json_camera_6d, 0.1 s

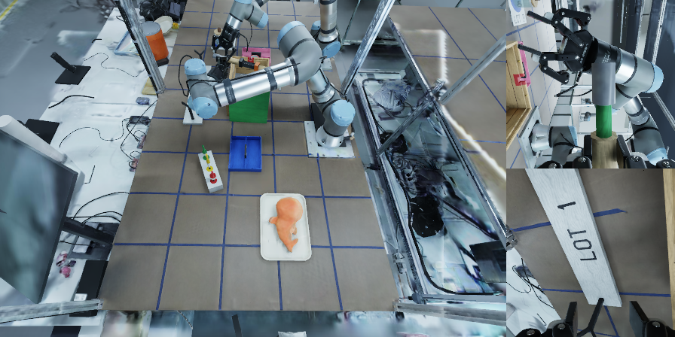R -192 -612 1218, -49 68 55, 86 46 20, 48. L -119 -507 1029, 35 -81 48, 3 -50 -86, 24. Camera 1014, 3 -48 -87
{"right": {"position": [-0.192, -0.612, 1.218], "rotation": [0.116, -0.571, 0.813, 0.864, 0.461, 0.200], "gripper": 0.048}, "left": {"position": [-0.119, -0.507, 1.029], "rotation": [-0.937, -0.316, 0.147, 0.034, -0.501, -0.865], "gripper": 0.024}}

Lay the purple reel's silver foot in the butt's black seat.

{"right": {"position": [-0.221, -0.648, 1.325], "rotation": [0.404, -0.654, 0.639, 0.859, 0.511, -0.020], "gripper": 0.048}, "left": {"position": [-0.119, -0.507, 1.029], "rotation": [-0.937, -0.316, 0.147, 0.034, -0.501, -0.865], "gripper": 0.000}}
